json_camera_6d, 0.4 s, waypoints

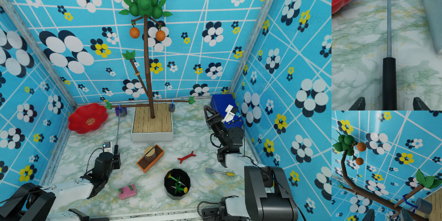R 192 -8 726, -44 -82 38, 22 32 92, 29. L -284 240 832, -6 -25 97, 100 -6 5, 52. Camera 839, -1 -65 -76
{"right": {"position": [0.192, -0.008, 0.726], "rotation": [0.874, -0.485, -0.038, 0.215, 0.317, 0.924], "gripper": 0.029}, "left": {"position": [-0.284, 0.240, 0.832], "rotation": [-0.047, -0.966, -0.255, 0.997, -0.062, 0.049], "gripper": 0.052}}

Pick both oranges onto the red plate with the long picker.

{"right": {"position": [0.192, -0.008, 0.726], "rotation": [0.873, -0.485, -0.039, 0.217, 0.316, 0.924], "gripper": 0.030}, "left": {"position": [-0.282, 0.226, 0.851], "rotation": [-0.051, -0.958, -0.284, 0.998, -0.061, 0.024], "gripper": 0.053}}
